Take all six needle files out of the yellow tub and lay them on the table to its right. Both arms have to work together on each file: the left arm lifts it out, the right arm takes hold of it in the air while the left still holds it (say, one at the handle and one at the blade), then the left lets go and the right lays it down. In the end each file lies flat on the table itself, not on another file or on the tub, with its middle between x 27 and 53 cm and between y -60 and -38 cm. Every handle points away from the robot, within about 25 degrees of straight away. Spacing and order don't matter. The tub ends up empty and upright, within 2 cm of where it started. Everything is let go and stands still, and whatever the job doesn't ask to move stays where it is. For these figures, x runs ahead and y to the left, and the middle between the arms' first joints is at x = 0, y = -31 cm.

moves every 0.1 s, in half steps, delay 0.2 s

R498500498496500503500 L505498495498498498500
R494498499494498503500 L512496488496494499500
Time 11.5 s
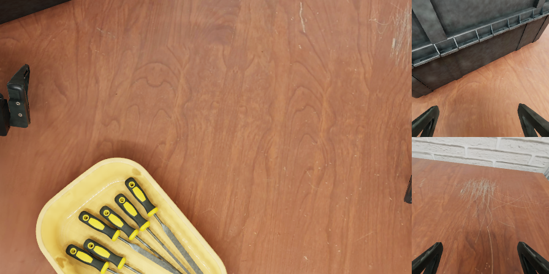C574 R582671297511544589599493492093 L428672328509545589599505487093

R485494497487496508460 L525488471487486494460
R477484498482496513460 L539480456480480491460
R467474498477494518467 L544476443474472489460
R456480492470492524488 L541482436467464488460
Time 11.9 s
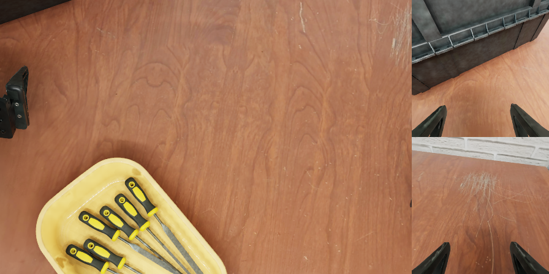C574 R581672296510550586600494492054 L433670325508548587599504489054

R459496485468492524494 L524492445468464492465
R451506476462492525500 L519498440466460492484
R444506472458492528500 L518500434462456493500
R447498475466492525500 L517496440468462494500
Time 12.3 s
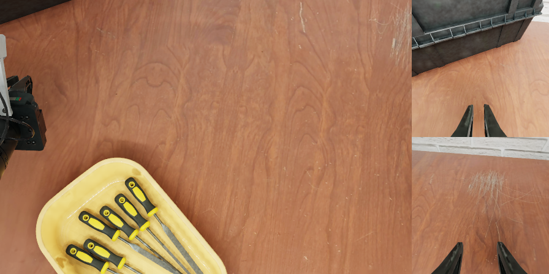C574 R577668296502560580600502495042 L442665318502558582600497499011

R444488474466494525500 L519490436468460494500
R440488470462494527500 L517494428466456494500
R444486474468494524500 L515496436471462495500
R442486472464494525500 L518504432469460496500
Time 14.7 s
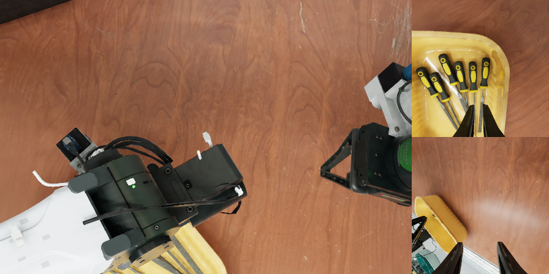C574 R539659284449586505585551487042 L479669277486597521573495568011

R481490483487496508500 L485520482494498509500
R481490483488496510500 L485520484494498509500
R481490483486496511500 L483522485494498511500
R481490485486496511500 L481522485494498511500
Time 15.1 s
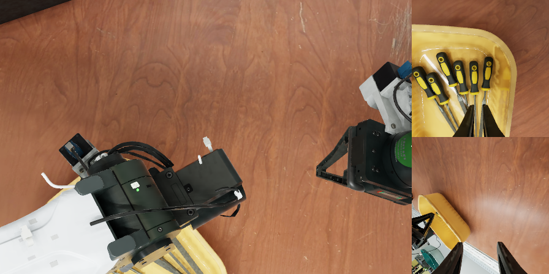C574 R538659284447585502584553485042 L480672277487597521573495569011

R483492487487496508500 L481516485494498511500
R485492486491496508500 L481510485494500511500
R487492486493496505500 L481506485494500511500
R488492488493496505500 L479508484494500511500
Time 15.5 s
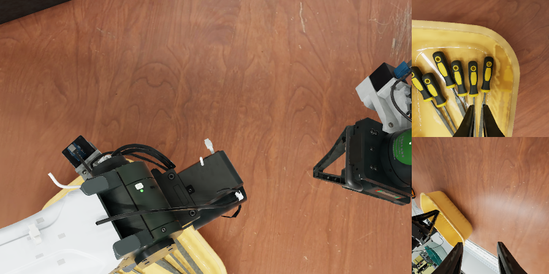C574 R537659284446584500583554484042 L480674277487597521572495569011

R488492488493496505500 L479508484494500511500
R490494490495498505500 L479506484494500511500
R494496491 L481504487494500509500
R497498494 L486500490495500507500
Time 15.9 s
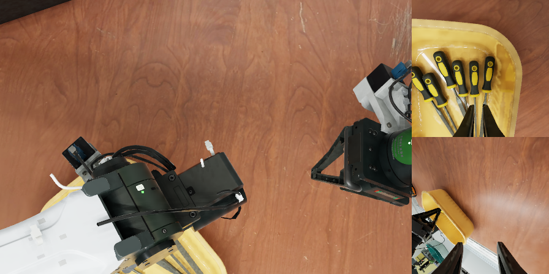C574 R536658283444583498582555484042 L479675276485597520572497569011

L491500496
L496500499
hold
hold
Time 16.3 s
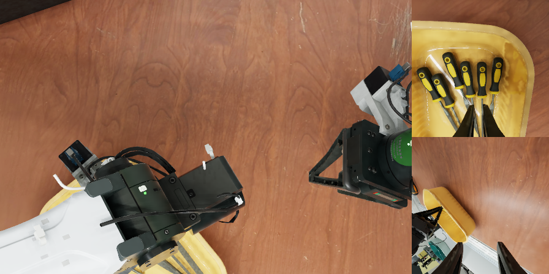C574 R535657282443582496582555483042 L477675275482597518573501569011

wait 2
L518506497504498497500
L529512491503498495500
L539514489505500493500
L536508495504500491500
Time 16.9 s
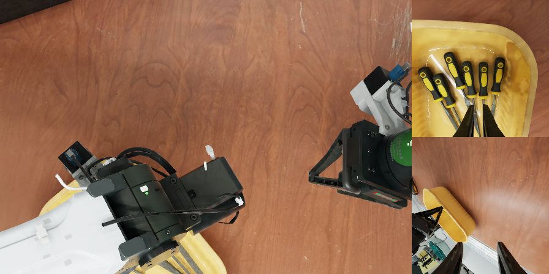C574 R535657282443582496582555483042 L478676274481597517572502569011

L533510502506498489500
L527512505506498489500
L525516504504498491500
L523518502505500493500
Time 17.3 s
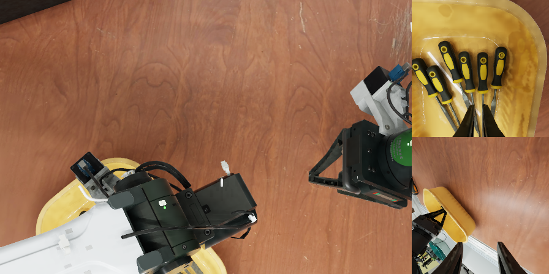C574 R535657282443582496582555483042 L481678273482597518572500569011

L518520501503500493500
L518518501503500493500
L514516501503500493500
L515514503503500493500
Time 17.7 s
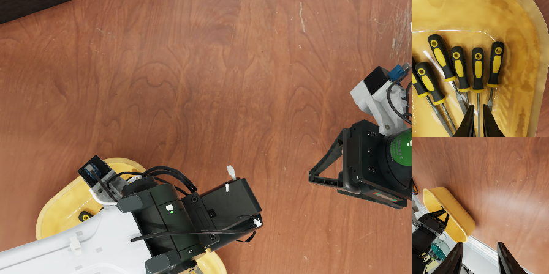C574 R535657282443582496582555483042 L482680272483597519572499569011

L513510502
L513506502
L511504502
L509504502
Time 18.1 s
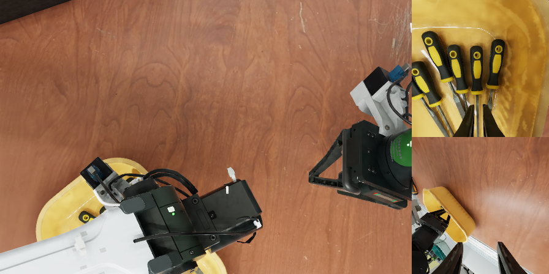C574 R535658282443582496582555483042 L483682272484597519572498569011

L508504501
L508502501
L506502501
hold
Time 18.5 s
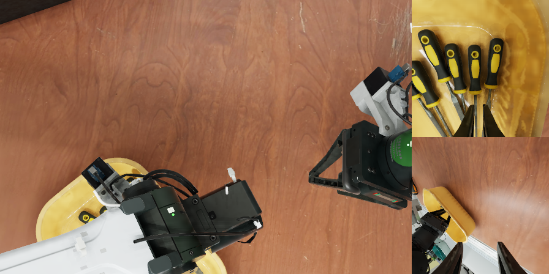C574 R535658282443582496582555483042 L483682273485597520572497569011

hold
hold
hold
hold
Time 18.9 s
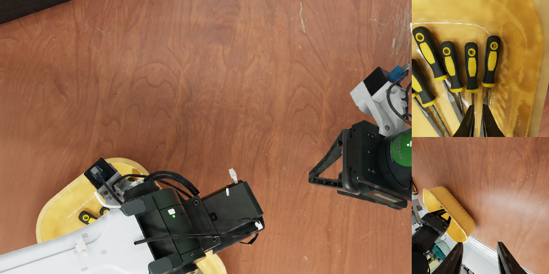C574 R535658282443582496582555483042 L484682273486597520572496569011

L495502497500500502500
L493506495499500504500
L493510495
L493514497497500507500
L493516497497500507500
L493516497497500507500
L493514497497500507500
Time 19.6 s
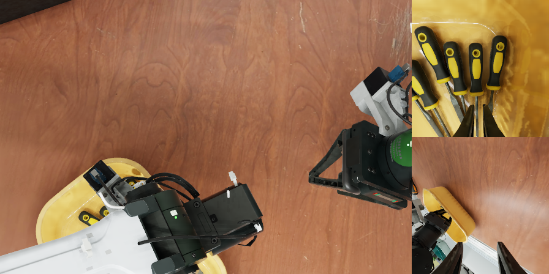C574 R535658282443582496582555483042 L483685272483597518572499569011

L493514497497500507500
L493516497497500507500
L493514497497500507500
L493516497497500507500
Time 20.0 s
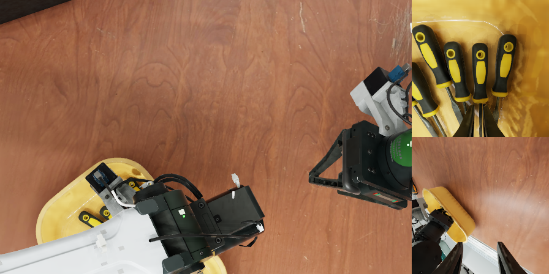C574 R535658282443582496582555483042 L482687271480596517572503569011

L500500500500500500500
hold
L500498500
hold
L500494500
L500492500
L500490500
L500490500
L500490500
L496498499498500502500
R500500500500498500500 L493506497497500507500
R500500500500496500500 L493508495497500507500
R500500500500492500500 L493508495497500507500
R500500502502490500500 L493508495497500507500
R500500502500486500500 L493508495497500507500
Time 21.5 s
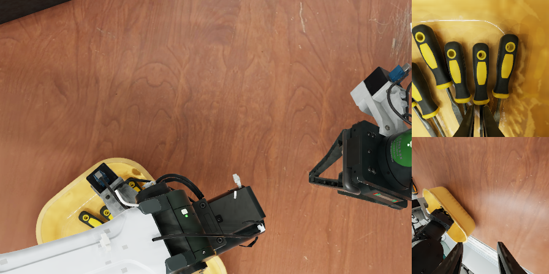C574 R535658282443582496582555484042 L482687271480596517572503569011

R497500505500484500500 L493508495497500507500
R492502503500484500500 L493508495497500507500
R484508501498482498500 L493508495497500507489
R477508498496482499500 L493508495497500505489
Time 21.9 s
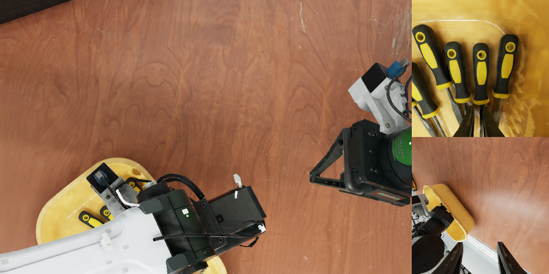C574 R535656283444582495582556490042 L482687271479596517572504569011

R466506502496482499500 L493504495
R458504504496484499500 L493498495498500500500
R446504504496484499500 L502472500503500493500
R438504505496484501500 L509448502505502485498
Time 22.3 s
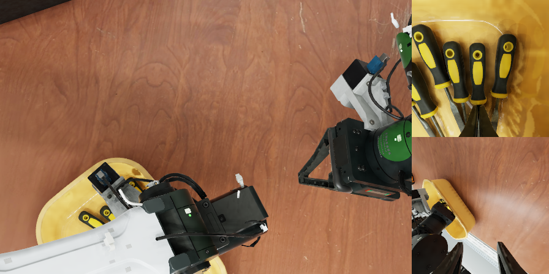C574 R530655282445583491583555497042 L482687272479596517572503569003

R432506504496486499500 L511420504508508478498
R430508507494488499500 L511396506511514474498
R426508507494490499500 L507388505515526471498
R426508509493490497500 L500392502515534473498
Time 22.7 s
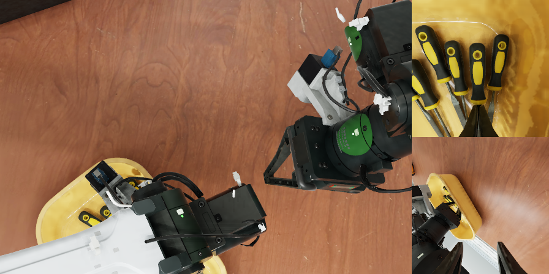C574 R519654283445583487583556506042 L484680272487597520573496568003

R426510507493492497500 L496404499515540473498
R426510507493492497500 L497414496516544475498
R426512505493492497500 L498440498517546472498
R426514507493492495500 L502458502519546470498
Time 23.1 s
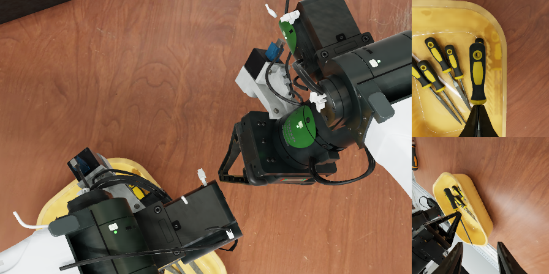C574 R506653283446583483582556513042 L483666271503596527581482556003

R452516505493494495500 L509472506516534475498
R458518504493496495500 L518472511515532473498
R464518503491498496500 L523472514517530472498
R459518508493498495500 L519472513517528470498
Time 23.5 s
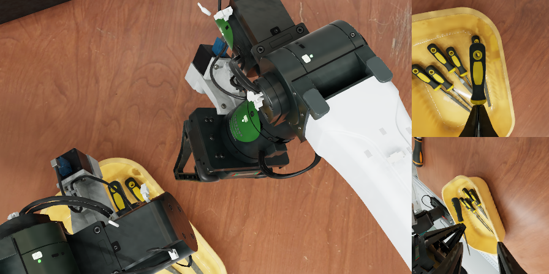C574 R496652284447583481581556517042 L481664269515595528588474540003

R466520504493498497500 L521468513516522475498
R472522501493500495500 L525466516515520473498
R478520502493500495500 L525468516515520473498
R477520506495500497500 L519470515516520475498
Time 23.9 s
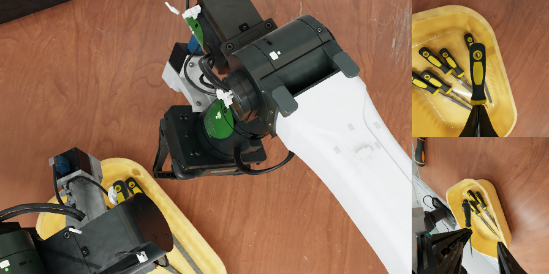C574 R491652284448583479581556518042 L480664268524593528590468529003

R476520504495500497500 L521466514516520475498
R478522504493500497500 L523466514516518475498
R485522505493502497500 L521466514516514477498
R485522505493502497500 L521468514516514477498
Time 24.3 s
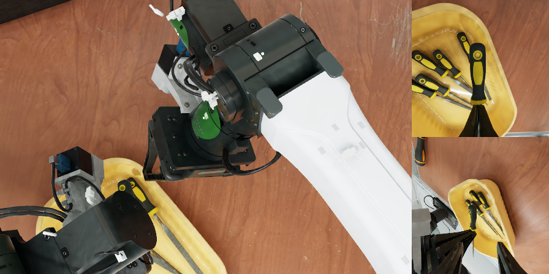C574 R488652284448583479581556518042 L480665268531591527590462522003

R482522503493502495500 L521466516516514477498
R482522503495500497500 L519466517514512479498
R486522503495500497500 L521464516515508481498
R494522501495500497500 L521464516513506481498
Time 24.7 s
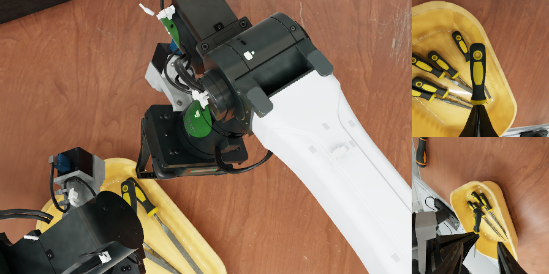C574 R486652285448583479581556518042 L480665268536589527590459517003

R497522505495500497500 L519466517513504483498
R497522505495500497500 L517468515513504483498
R497522505495500497500 L515472514512502486498
R497520505 L510482510506502491498
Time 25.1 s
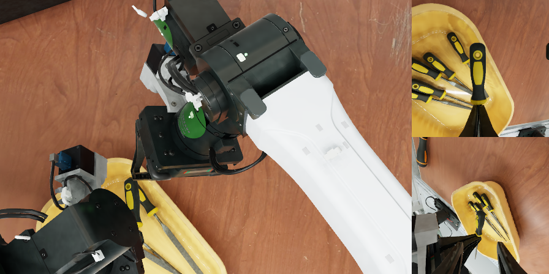C574 R485652284448583478581556518042 L481663269540587529588455514003

R498512502 L507492507
L503498504
hold
hold
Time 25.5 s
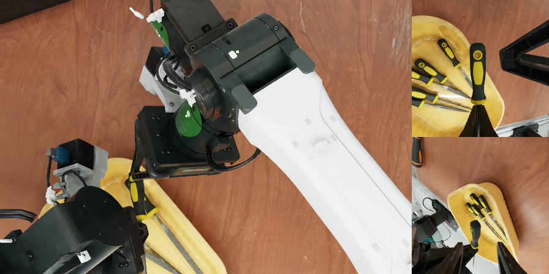C574 R485655285449583477582555517042 L483661270544584531586451512003

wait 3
R495504497
R489508494
R484516491
R483520487
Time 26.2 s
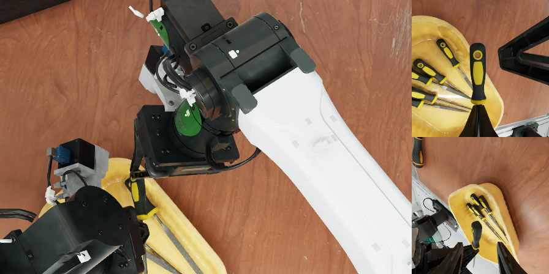C574 R484655285449583477582555517042 L483661270544584531586451511003

R484522491
R487516494
R490508500
R491510498
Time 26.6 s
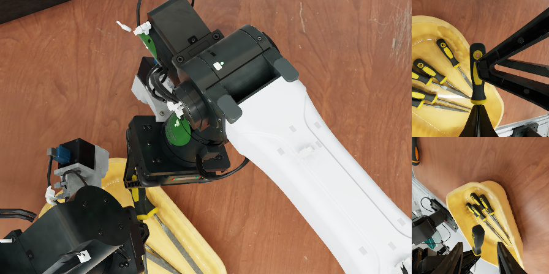C574 R482658283450583476582554517042 L483661270544584531586451512003

R491512498
R491512496
R493506497
R496502499
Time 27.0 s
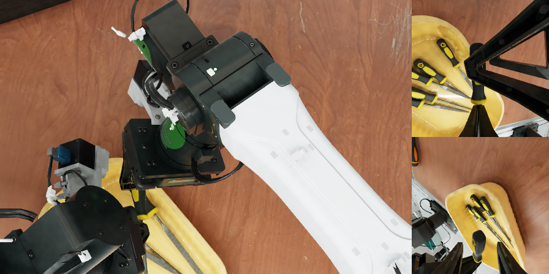C574 R481660282450583476582554516042 L483661270544584531586451512003

hold
hold
hold
hold
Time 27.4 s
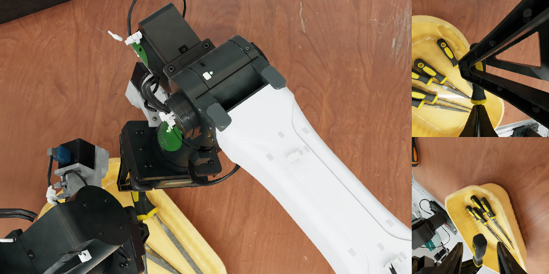C574 R480660282450583476582555517042 L483661270544585531586451512003

hold
R500492500
R500488500
R500488500
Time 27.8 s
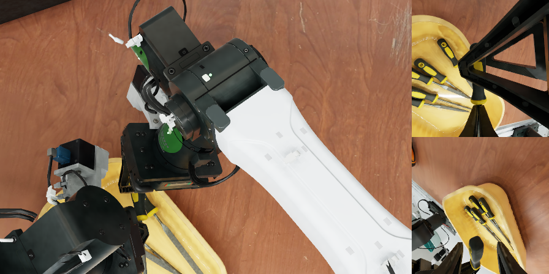C574 R480662282450583476582554516042 L482661270544585530586451512003

R500488500
R500488500
R500494500
hold
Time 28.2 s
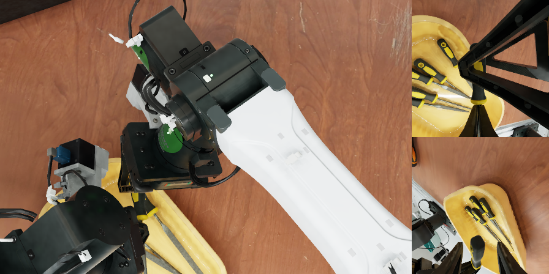C574 R480661282449583477582555517042 L483661270544585531586451512003

hold
hold
R498502498500502500460
R496502499500502500460
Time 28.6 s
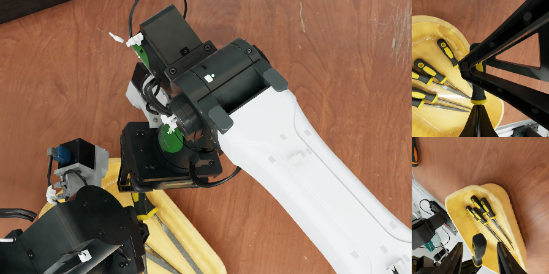C574 R480660282449583477582555517042 L483661270544585531586451512003

R496502499500500500479
R496502501500500498484
R498502500500500498484
R498502500500500498484
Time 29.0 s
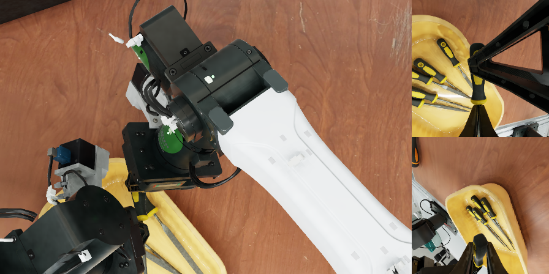C574 R480660282449583477582555516017 L483661270544585530586451512003

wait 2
L500500500502500500514
R496504499 L500500500500500500513
R496504499 L500502500500500500510
R500508500
R505508503
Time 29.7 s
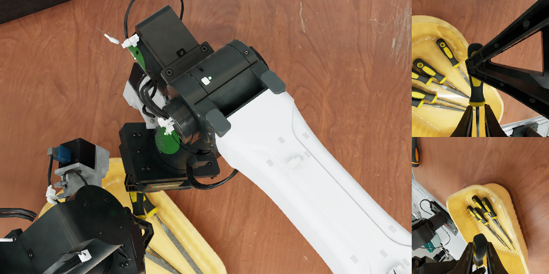C574 R479660282450583478582554518017 L483660270544584530586451511014

R505508503
R505508503 L495492497
R502508502 L491484494
R514508508498504500490 L486476490
R525508512498506498490 L484468489502498500500
R551508523498510498490 L491474496499490504500
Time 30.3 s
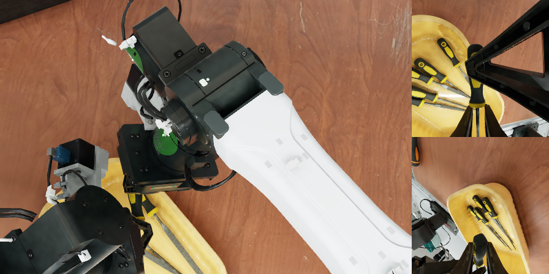C574 R479660282450583478582554517017 L482660269544585530587451512014

R571504532500514498490 L496486503496482509500
R573496531502514498490 L499496506494480513500
R575482533506512501490 L499506508495474515500
R574468535513510502490 L500506512493470518500
